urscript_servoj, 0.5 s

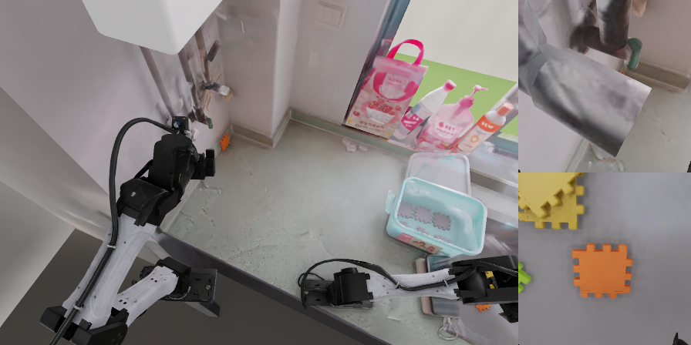R joints -88 159 130 -57 -1 -17, 21 -757 -100, 4 -7 -100, -95 -32 -1, 82. L joints -22 53 66 -49 -18 -12, 277 177 302, 84 0 -55, 0 -100 0, 92. Camera -139 -15 928, 50 2 -86, 4 -100 0
servoj([-1.5377, 2.7742, 2.2678, -0.9973, -0.0240, -0.2942]) # right
rq_move(28) # right
servoj([-0.3878, 0.9283, 1.1528, -0.8474, -0.3172, -0.2102]) # left
rq_move(0) # left

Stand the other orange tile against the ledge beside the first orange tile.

servoj([-1.5398, 2.7836, 2.2547, -0.9608, -0.0212, -0.2933]) # right
rq_move(25) # right
